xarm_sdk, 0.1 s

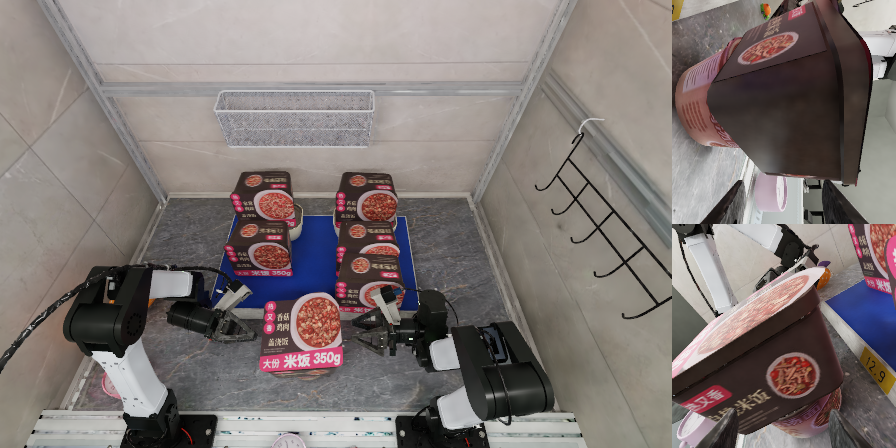R 193 -116 123, 2 100 -5, 85 -4 -53, 59. L 181 133 122, -23 -96 -15, -27 -9 96, 49. Camera -110 -73 875, 64 1 -77, 1 -100 0
right.set_servo_cartesian([193.3, -115.7, 122.6, -95.5, -58.1, 3.6])
right.set_gripper_position(529)
left.set_servo_cartesian([180.9, 132.5, 121.6, 99.0, -13.6, -15.8])
left.set_gripper_position(443)

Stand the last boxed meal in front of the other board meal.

right.set_servo_cartesian([191.9, -97.6, 120.7, -96.2, -57.4, 8.1])
right.set_gripper_position(520)
left.set_servo_cartesian([182.7, 114.2, 120.8, 96.9, -14.1, -17.0])
left.set_gripper_position(439)
